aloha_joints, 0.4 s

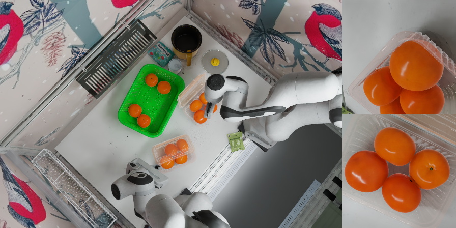R joints 33 -34 -9 -169 -6 128 52, 257 -184 225, -11 -5 -99, 39 -92 0, 55. L joints 6 -17 0 -171 -47 123 -19, 246 238 160, -20 -64 -74, 91 15 -38, 0. Camera 211 190 1523, 12 -14 -98, -74 -67 1
[0.101, -0.296, 0.007, -2.976, -0.819, 2.148, -0.328, 0.00, 0.575, -0.596, -0.154, -2.946, -0.107, 2.232, 0.904, 0.70]

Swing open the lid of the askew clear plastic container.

[0.140, -0.585, -0.337, -3.055, -1.131, 2.330, -0.582, 0.00, 0.575, -0.596, -0.154, -2.946, -0.107, 2.232, 0.904, 0.72]
